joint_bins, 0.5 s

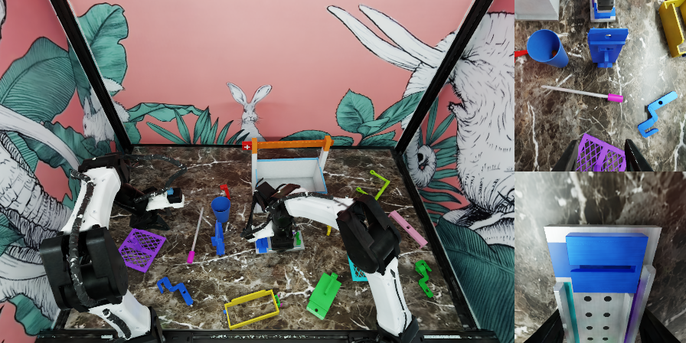R joints 42 124 89 -54 1 -55, 302 -36 19, 2 -1 -100, 99 11 2, 66. L joints 15 93 80 -82 29 101, 279 290 183, 4 -50 -87, -100 -8 0, 41. Camera -136 48 887, 64 -1 -76, 0 -100 1

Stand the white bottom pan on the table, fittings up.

128 128 129 128 128 128 144 128 128 128 128 128 128 112
